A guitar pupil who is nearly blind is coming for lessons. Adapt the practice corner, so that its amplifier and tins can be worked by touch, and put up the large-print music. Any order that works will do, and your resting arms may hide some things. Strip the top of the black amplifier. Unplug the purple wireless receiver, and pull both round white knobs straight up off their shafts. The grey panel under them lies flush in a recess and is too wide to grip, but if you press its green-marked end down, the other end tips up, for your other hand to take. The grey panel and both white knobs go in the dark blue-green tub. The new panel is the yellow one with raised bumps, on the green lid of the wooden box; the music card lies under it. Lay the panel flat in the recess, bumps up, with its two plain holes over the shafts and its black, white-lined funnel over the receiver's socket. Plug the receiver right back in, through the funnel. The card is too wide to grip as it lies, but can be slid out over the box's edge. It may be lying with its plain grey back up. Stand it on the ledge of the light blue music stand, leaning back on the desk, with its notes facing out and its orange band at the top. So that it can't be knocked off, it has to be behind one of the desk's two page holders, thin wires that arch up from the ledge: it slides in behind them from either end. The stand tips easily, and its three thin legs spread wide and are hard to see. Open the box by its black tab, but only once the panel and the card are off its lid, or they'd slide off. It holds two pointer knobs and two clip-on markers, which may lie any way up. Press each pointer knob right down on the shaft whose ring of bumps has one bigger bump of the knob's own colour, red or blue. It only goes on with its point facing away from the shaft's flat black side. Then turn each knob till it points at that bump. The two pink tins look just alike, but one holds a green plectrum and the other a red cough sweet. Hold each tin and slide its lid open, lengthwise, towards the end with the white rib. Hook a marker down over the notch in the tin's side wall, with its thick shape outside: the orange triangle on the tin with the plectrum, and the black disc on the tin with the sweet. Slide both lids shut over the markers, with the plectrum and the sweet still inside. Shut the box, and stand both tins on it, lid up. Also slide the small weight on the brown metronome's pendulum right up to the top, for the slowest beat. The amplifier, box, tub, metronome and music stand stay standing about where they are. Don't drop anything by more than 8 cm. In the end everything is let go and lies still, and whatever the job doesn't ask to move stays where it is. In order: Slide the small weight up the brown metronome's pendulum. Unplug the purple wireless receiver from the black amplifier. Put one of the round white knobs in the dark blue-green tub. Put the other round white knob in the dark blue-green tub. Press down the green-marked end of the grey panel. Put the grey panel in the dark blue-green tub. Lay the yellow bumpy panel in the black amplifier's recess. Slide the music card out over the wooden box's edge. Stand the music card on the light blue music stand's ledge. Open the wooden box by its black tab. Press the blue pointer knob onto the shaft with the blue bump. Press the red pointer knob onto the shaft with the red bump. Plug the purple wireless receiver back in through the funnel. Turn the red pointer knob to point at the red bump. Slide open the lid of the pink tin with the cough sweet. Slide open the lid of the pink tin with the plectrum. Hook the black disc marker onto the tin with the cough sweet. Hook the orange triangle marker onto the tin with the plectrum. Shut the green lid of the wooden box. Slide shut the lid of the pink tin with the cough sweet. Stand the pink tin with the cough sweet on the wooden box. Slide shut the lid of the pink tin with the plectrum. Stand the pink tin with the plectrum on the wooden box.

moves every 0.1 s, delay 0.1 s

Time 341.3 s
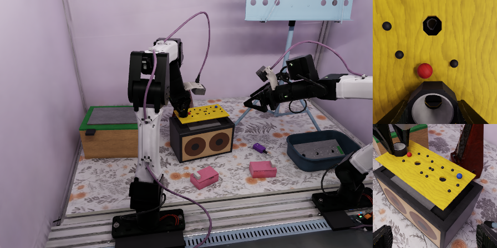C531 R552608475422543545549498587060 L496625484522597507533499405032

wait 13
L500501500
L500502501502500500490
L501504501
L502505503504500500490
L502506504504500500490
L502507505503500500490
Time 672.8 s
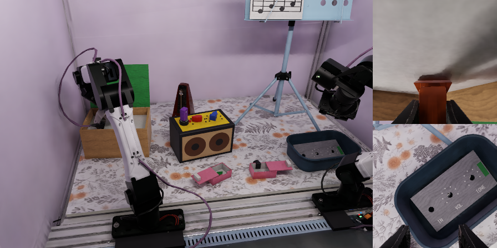C531 R615613460517576563591513460033 L441639502552575540439500579018

L500503498498500501490
L499503498
L499503498498500502504
L499503498
L499503498498500502515
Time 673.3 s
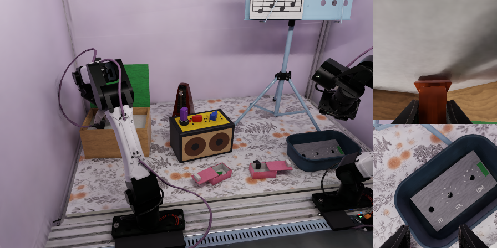C531 R615613460517576563591513460033 L441639502553575541438500579018

L499503498498500502515
L499501499499500501512
L501496502
L502492503
L502492503
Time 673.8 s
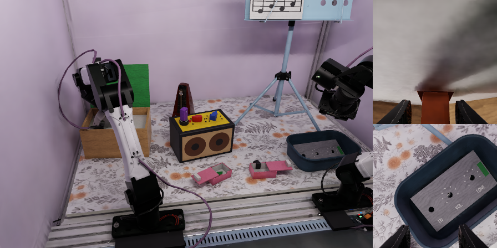C531 R615613460517576563591513460033 L440641501550577538438502578031

L502492503
L501493503
L497484500
L494476497
L490469494503501500514
L488464492503502502514
L489471491504508507509
L493479492505513512500
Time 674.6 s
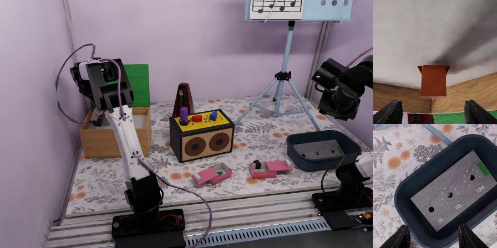C531 R615613460517576563591513460033 L439635501550577539439500579045

L498489494505518516500
L499495494504520519500
L500496496505521521500
L500496498505522522500
L498496498505522522500
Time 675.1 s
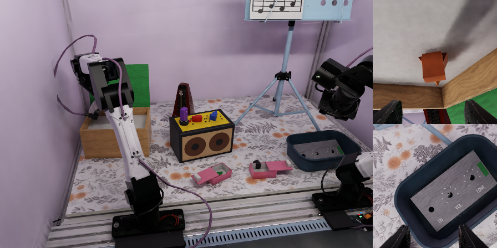C531 R615613460517576563591513460033 L439632500546582534455489589045

L496494498506523523500
L495493499506523523500
L495492499506523523500
L495490499506524523500
L494488500507524524500
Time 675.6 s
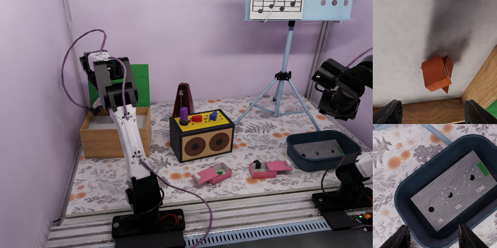C531 R615613460517576563591513460033 L442635500536590526482480596045

L494487500507524524500
L493485501507524524500
L494486500506524523500
L493489500505524523500
L492490501505524523500
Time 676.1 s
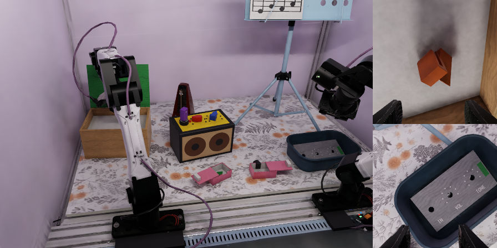C531 R615613460517576563591513460033 L444634499523595520514476596045

L492490501505524523500
L492491502504524523500
L492492502504524523500
L492493502503525523500
L492493502503525522500
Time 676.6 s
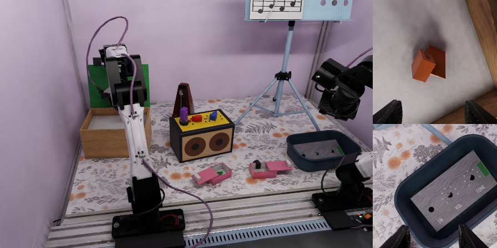C531 R615613460517576563591513460033 L445634499509598517544480588045

L491491503503524523500
L491490504503524523500
L491490504503524523500
L491490505503524523500
L489490504503518518500
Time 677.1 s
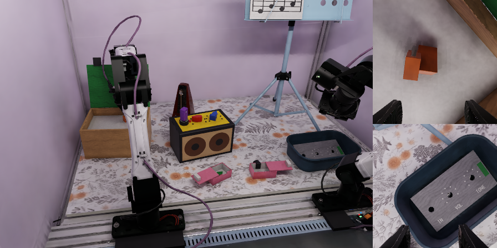C531 R615613460517576563591513460033 L447635499496599516569492571045

L488489505504511514500
L487489505504506510500
L488489504504503508500
L490489503504502507500
L491489503504502506500
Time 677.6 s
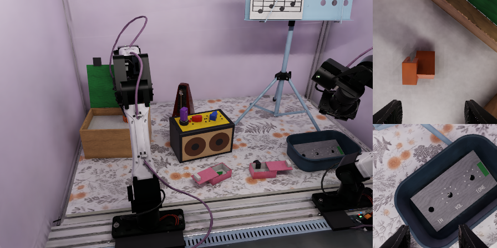C531 R615613460517576563591513460033 L447635500489598516578498563045

L492490503504501505500
L494493502503501503500
L496498501
L498502500
L500503500
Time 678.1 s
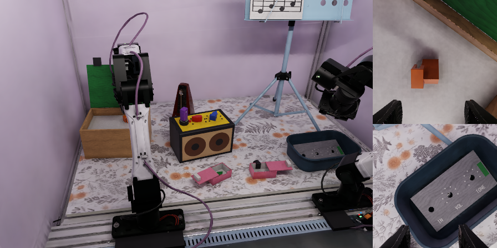C531 R615613460517576563591513460033 L445631500484597521579500561045

L501502500
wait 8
L496509501499501500500
L492515501
L490519502499502499500
L491515503
L492514505
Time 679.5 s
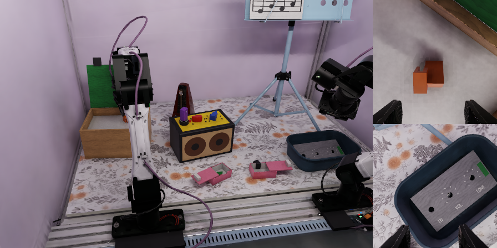C531 R615613460517576563591513460033 L444634500484597520579501561045

L496515506
L498518505
L497519505
L497519505
L497518505
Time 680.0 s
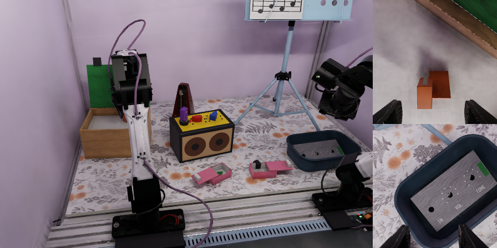C531 R615613460517576563591513460033 L442637501484597520580501560045

L497517504
L497513504
L498511503
L498509502
L498508502
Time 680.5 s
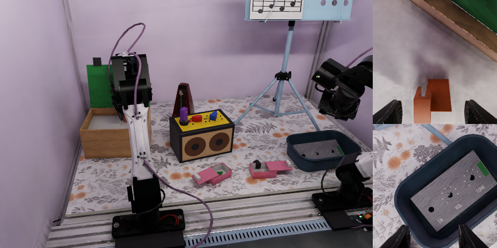C531 R615613460517576563591513460033 L442640502484596521580501560045

L499508501
L499508501
L499507501
L499505501
hold
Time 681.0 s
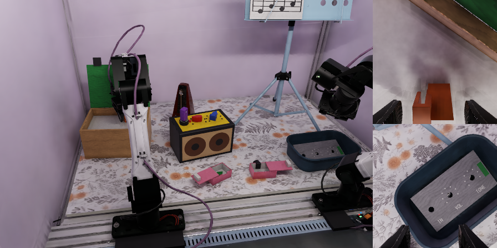C531 R615613460517576563591513460033 L442642502485597520580501560045

hold
hold
hold
L500499500500500501473
L500499500500500501473
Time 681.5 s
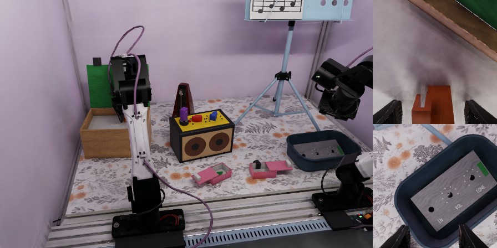C531 R615613460517576563591513460033 L441642502485597520580500560040

L500499500500500501482
L500499500500500501494
L500499500500500501494
L500499500500500500494
L501488500500500500504
L501478501
L501468501
L500461500
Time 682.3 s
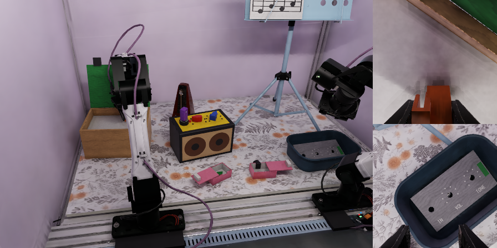C531 R615613460517576563591513460033 L441640502485597520580500560024

L501474496
L502488492496500499500
L503500491495500499500
L503501493496500499500
L502500496
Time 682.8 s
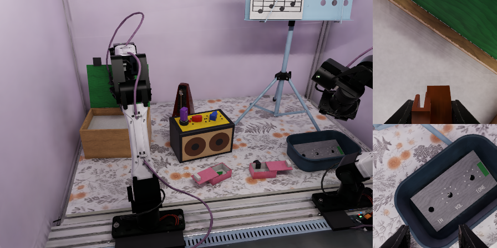C531 R615613460517576563591513460033 L441632503484596522580500560024

L501499496
L501499498
L501498499
L500498501
L500498501
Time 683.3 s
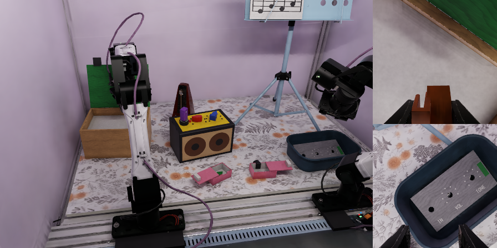C531 R615613460517576563591513460033 L441632502485597519580501560024

hold
hold
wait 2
L505494487500502500500
L510488475500505500500
L515484463500507500500
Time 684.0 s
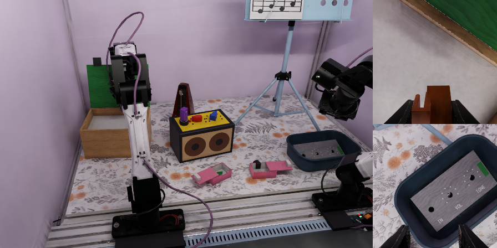C531 R615613460517576563591513460033 L442632501485597519580501559024

L518475458502509500500
L521470459504511501500
L524473461503512500500
L532481465500516500500
L539487468498519499500
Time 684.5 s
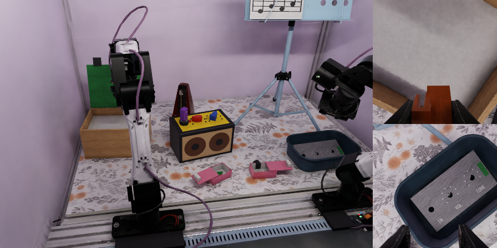C531 R615613460517576563591513460033 L447623487485597522585501552024

L540491471497519499500
L543494472497521499500
L543494472497521499500
L539496475497520499500
L540498475497520499500
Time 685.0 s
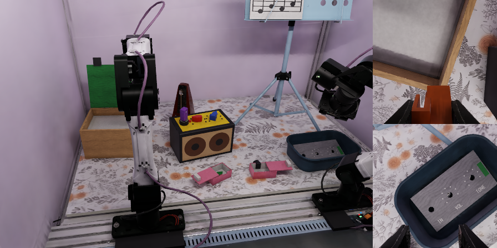C531 R615613460517576563591513460033 L462619479490597523595502531024

L541501474496521499500
L538503475496519499500
L539503475497520499500
L539504474497520499500
L536505475497519499500
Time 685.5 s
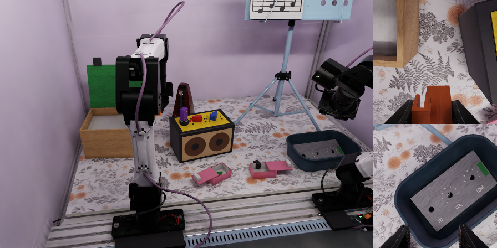C531 R615613460517576563591513460033 L476618473495597522600503508024

L538507475497520499500
L538509475497520500500
L535510476497518500500
L536511476497519500500
L536512477498519499500
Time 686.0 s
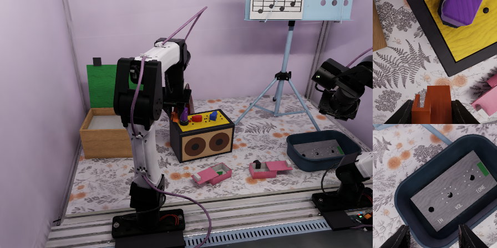C531 R615613460517576563591513460033 L491620466500598520598503483024

L534512478498518499500
L536514479499519499500
L537515481500519499500
L536515482500518498500
L537517482500518498500
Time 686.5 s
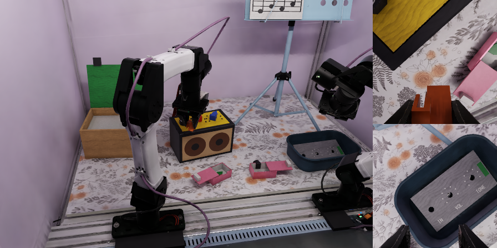C531 R615613460517576563591513460033 L505624459503599516592504460024

L537519483500518498500
L536521484500518499500
L537525483499519499500
L537528484498519499500
L537529484498518499500
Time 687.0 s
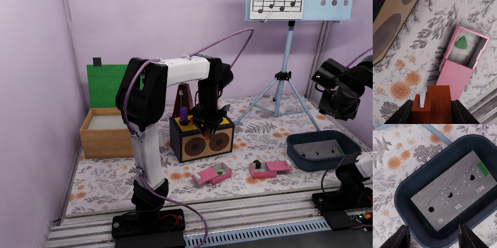C531 R615613460517576563591513460033 L519629453506599514580504440024

L538530483498519499500
L538531483499519499500
L532528485499516499500
L528527487499514499500
L524524489499512499500
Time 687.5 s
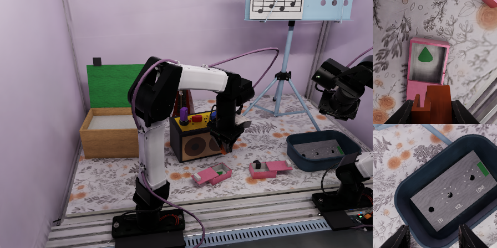C531 R615613460517576563591513460033 L532639447507599511565504424024

L521522489499511499500
L518520489499510499500
L513517490498508499500
L507516493498506499500
L503516495498505499500
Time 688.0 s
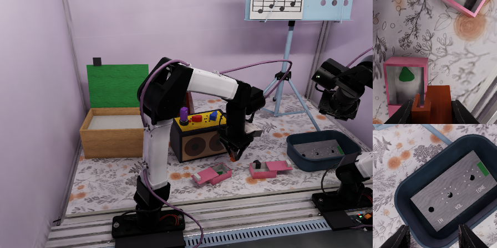C531 R615613460517576563591513460033 L539644445509599510557504418024

L500517496499504499500
L499517496498504499500
L499517497498503499500
L499517498498503499500
L499514497499503499500
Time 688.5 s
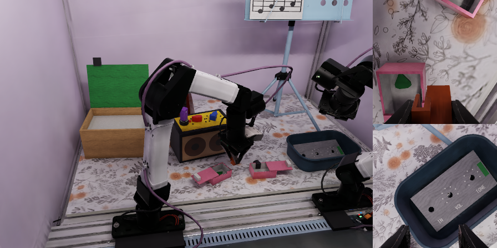C531 R615613460517576563591513460033 L540647445509599510554503416024

L499512497
L499509497499502499490
L499507497
L498508496498501500504
L497508495
